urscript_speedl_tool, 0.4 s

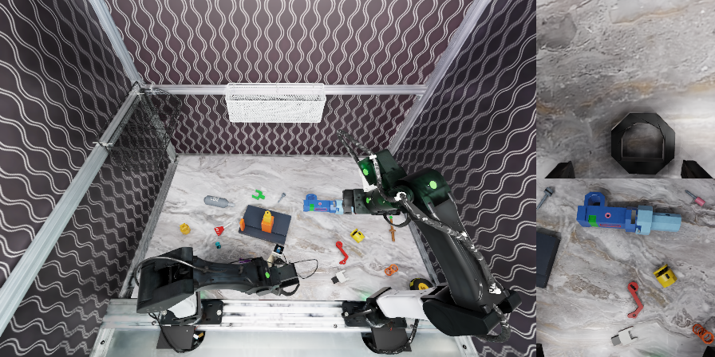R 269 561 339, 1 91 42, 100 -1 -1, 93. L 2 860 218, 9 94 34, 93 5 -37, 67. Camera 890, 0 79 62, 100 0 0

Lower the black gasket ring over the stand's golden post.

speedl(in_tool([0.000, 0.000, 0.000, 0.00, 0.00, 0.00]), a=5) # right
rq_move(0) # right
speedl(in_tool([0.000, -0.001, 0.028, 0.00, 0.00, 0.00]), a=5) # left
rq_move(73) # left
